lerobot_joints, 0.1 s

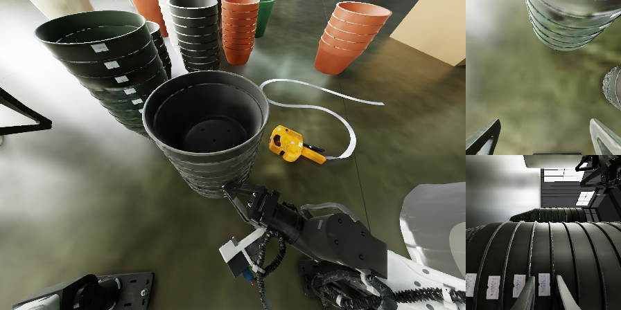R joints 55 68 8 59 -1 -90, 190 -10 175, 55 83 -1, 0 1 100, 22. L joints 12 76 97 -83 6 12, 275 330 300, 48 -1 -88, -3 -100 0, 94. Camera 112 -5 456, 51 -5 -86, -5 -100 3
{"right_j1.pos": 55.0, "right_j2.pos": 67.6, "right_j3.pos": 8.2, "right_j4.pos": 58.7, "right_j5.pos": -1.4, "right_j6.pos": -90.4, "right_grip.pos": 23, "left_j1.pos": 12.1, "left_j2.pos": 76.2, "left_j3.pos": 97.1, "left_j4.pos": -83.1, "left_j5.pos": 6.5, "left_j6.pos": 12.3, "left_grip.pos": 100}

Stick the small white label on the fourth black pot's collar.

{"right_j1.pos": 57.3, "right_j2.pos": 61.6, "right_j3.pos": 7.3, "right_j4.pos": 52.6, "right_j5.pos": -1.5, "right_j6.pos": -90.2, "right_grip.pos": 25, "left_j1.pos": 12.1, "left_j2.pos": 76.2, "left_j3.pos": 97.1, "left_j4.pos": -83.1, "left_j5.pos": 6.5, "left_j6.pos": 12.3, "left_grip.pos": 100}
